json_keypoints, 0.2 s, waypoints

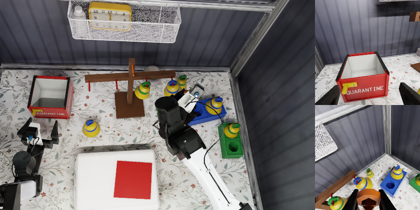R 424 -223 379, 83 -44 -33, -53 -81 -25, 32. L 415 289 159, 99 -13 0, -13 -99 -7, 92. Camera 2 -2 1205, 42 -13 -90, -6 -99 12
{"right": {"points": [323.6, -169.2, 418.4, 437.3, -201.5, 385.2, 409.8, -243.6, 372.5]}, "left": {"points": [296.1, 305.2, 159.1, 407.6, 234.0, 154.6, 422.4, 344.6, 162.6]}}

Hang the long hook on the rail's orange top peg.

{"right": {"points": [325.6, -137.2, 417.7, 441.4, -163.8, 398.0, 434.6, -182.1, 393.3]}, "left": {"points": [296.1, 305.0, 159.2, 407.4, 233.4, 154.8, 422.6, 344.1, 162.9]}}
